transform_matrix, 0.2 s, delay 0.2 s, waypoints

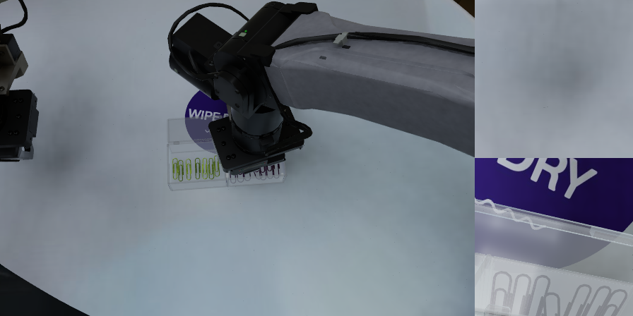R 259 -16 24, -1 -1 -100, 28 -96 1, 9. L 260 277 87, -1 1 -100, 2 -100 -1, 13. Camera 55 18 567, 36 -2 -93, -4 -100 0
right matrix: 0.959 0.282 -0.013 0.259 0.282 -0.959 -0.011 -0.016 -0.015 0.007 -1.000 0.024; gripper: 0.009
left matrix: 1.000 0.024 -0.012 0.260 0.024 -1.000 0.007 0.277 -0.012 -0.007 -1.000 0.087; gripper: 0.013

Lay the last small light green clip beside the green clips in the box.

right matrix: 1.000 0.027 -0.010 0.262 0.027 -1.000 -0.004 -0.018 -0.010 0.004 -1.000 0.021; gripper: 0.005
left matrix: 1.000 0.018 -0.005 0.260 0.018 -1.000 0.012 0.276 -0.004 -0.012 -1.000 0.087; gripper: 0.012
